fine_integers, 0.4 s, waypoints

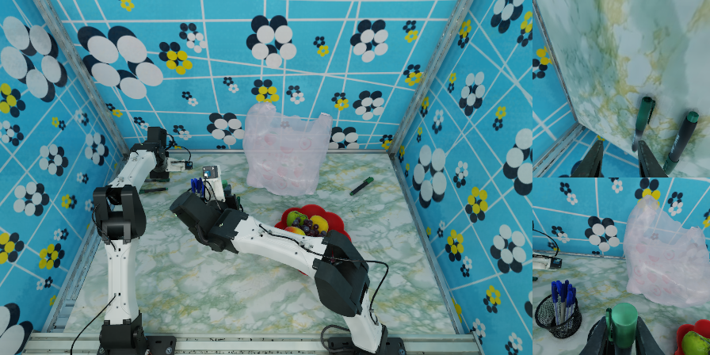R 360 79 257, 94 -6 -32, -2 -99 13, 22. L 593 369 65, 44 26 -86, -88 -7 -47, 30. Camera -112 -46 885, 63 1 -77, 1 -100 -1
36040,7904,25747,24641,804,17515,2196,59281,36892,6520,-19762,17234,-2242,2999

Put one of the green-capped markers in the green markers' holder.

38849,6724,24347,24448,-1926,18780,0,58121,36897,5159,-20149,17537,-1536,3060
